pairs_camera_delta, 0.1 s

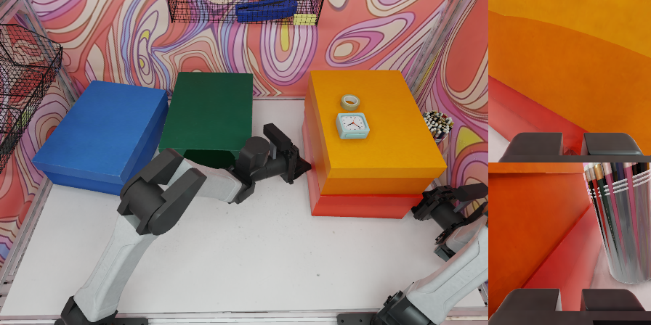R 439 85 853, -35 -69 63, 90 -6 44, 0. L 177 15 869, 91 -25 34, 42 53 -74, 0. Camera 768, 1 -60 -80

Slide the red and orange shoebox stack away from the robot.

R: position x=+10 y=+1 z=-3 rotation rx=+0.5 ry=-0.2 rz=-1.2 | L: position x=-21 y=+13 z=+24 rotation rx=-0.4 ry=-3.5 rz=+1.6
